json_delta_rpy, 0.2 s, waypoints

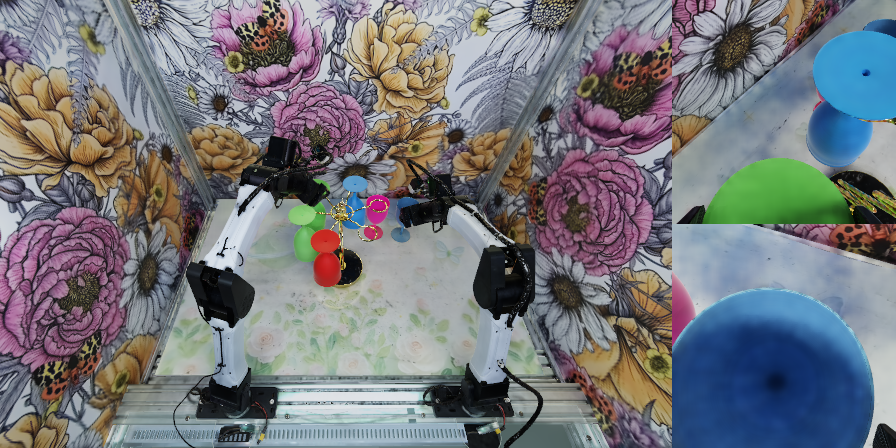R 536 -223 149, 59 20 -78, 33 -95 0, 92. L 494 101 319, 58 -50 -64, -72 -69 -11, 74. Camera -128 50 878, 65 0 -76, 0 -100 0

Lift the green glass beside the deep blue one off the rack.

{"right": {"position": {"x": -22.4, "y": -4.2, "z": 28.3}, "rotation": {"roll": 0.0, "pitch": 0.2, "yaw": 0.9}, "grip": 1.00}, "left": {"position": {"x": -13.3, "y": -7.9, "z": 25.7}, "rotation": {"roll": 3.4, "pitch": -6.9, "yaw": -7.8}, "grip": 0.35}}
